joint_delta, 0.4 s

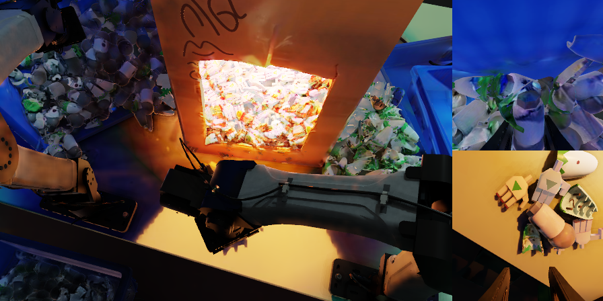R joints 87 102 69 -57 0 45, 16 5 67, 0 1 -100, 66 -75 -1, 43. L joints 19 74 51 -25 -18 -15, 314 477 167, 48 51 -71, 68 -73 -6, 32. Camera -113 -30 717, 41 12 -90, 27 -96 0

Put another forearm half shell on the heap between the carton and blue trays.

R503537456563500491501 L501511473538495494495
